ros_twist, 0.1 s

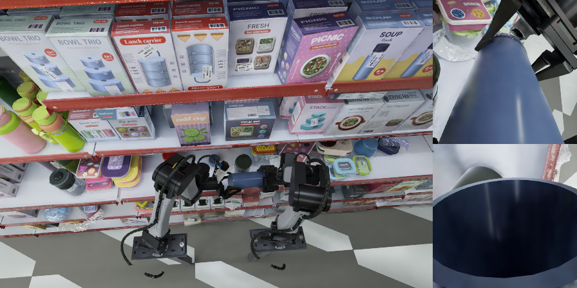R 268 -206 164, 33 45 -83, -93 2 -36, 75. L 246 -86 196, 11 -94 -32, -89 -24 39, 93. Camera -119 -1 1181, 50 -1 -87, -5 -100 -2

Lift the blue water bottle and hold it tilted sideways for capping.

right_twist: {linear: {x: 0.000, y: 0.000, z: 0.000}, angular: {x: -0.02, y: -0.04, z: 0.05}}
right_gripper: {position: 0.054}
left_twist: {linear: {x: 0.006, y: 0.004, z: -0.005}, angular: {x: 0.03, y: 0.01, z: 0.05}}
left_gripper: {position: 0.054}
